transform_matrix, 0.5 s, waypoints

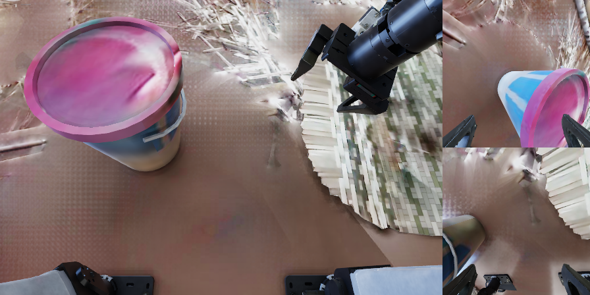R 311 -166 239, 18 28 -94, -43 -84 -33, 93. L 279 355 298, 55 -18 -82, 61 -59 53, 93. Camera 56 -2 555, 43 0 -90, 0 -100 0
right matrix: 0.882 -0.434 0.184 0.311 -0.471 -0.838 0.275 -0.166 0.035 -0.329 -0.944 0.239; gripper: 0.093
left matrix: 0.575 0.610 0.545 0.279 0.790 -0.588 -0.176 0.355 0.213 0.532 -0.820 0.298; gripper: 0.093

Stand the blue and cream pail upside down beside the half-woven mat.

right matrix: 0.651 -0.759 0.029 0.338 -0.642 -0.529 0.555 -0.084 -0.405 -0.380 -0.832 0.211
left matrix: 0.220 0.805 0.551 0.279 0.917 0.022 -0.398 0.368 -0.333 0.593 -0.733 0.251
